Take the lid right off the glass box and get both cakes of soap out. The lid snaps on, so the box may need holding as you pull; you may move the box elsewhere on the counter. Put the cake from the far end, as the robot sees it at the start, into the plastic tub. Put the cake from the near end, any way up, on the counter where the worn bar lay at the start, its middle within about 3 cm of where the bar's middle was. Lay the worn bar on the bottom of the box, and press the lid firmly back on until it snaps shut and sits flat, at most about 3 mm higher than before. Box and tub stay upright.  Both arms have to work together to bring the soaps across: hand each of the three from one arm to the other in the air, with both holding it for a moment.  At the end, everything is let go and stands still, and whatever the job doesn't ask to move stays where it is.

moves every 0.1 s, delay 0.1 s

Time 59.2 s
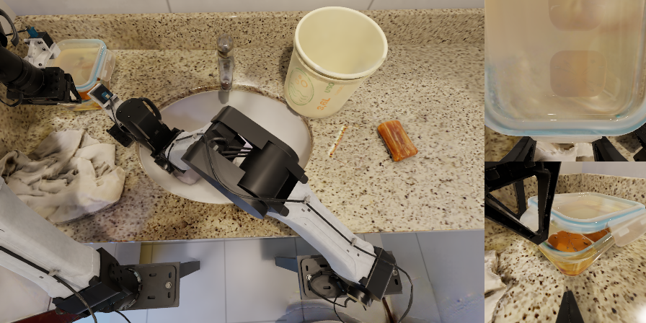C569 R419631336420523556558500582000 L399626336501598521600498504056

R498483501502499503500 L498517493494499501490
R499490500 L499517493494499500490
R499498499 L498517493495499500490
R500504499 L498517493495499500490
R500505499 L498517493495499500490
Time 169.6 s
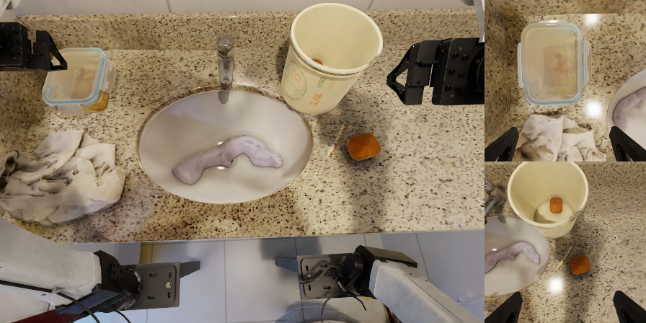C569 R566567308498581558600500504090 L405595336501592538600499501094

hold
hold
hold
hold
hold
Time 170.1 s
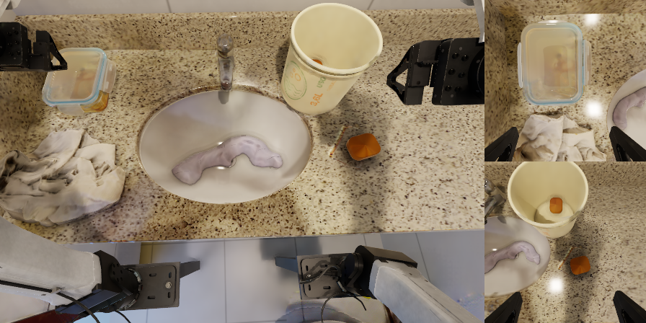C569 R566567308498581558600500504090 L405595336501592538600499501094

done
